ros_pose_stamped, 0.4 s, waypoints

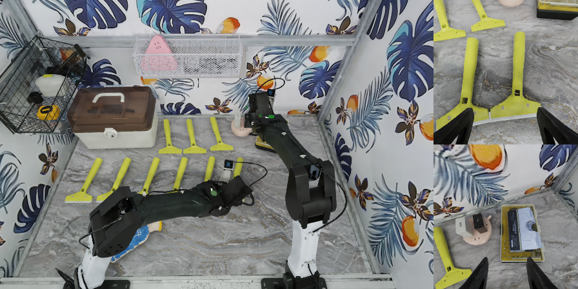R 545 -254 193, 73 -26 -63, -34 -94 -1, 46. L 314 -102 85, 71 -13 -70, -18 -98 -1, 77. Camera -128 -61 883, 62 -1 -78, -1 -100 0
right_pose: {position: {x: 0.5452, y: -0.2539, z: 0.1926}, orientation: {x: 0.888, y: -0.156, z: 0.426, w: 0.072}}
right_gripper: {position: 0.0462}
left_pose: {position: {x: 0.3144, y: -0.1025, z: 0.0847}, orientation: {x: 0.917, y: -0.085, z: 0.388, w: 0.033}}
left_gripper: {position: 0.0771}

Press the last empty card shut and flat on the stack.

right_pose: {position: {x: 0.5449, y: -0.2540, z: 0.1923}, orientation: {x: 0.888, y: -0.156, z: 0.426, w: 0.072}}
right_gripper: {position: 0.0463}
left_pose: {position: {x: 0.3569, y: -0.1474, z: 0.0441}, orientation: {x: 0.925, y: -0.096, z: 0.367, w: 0.032}}
left_gripper: {position: 0.0781}
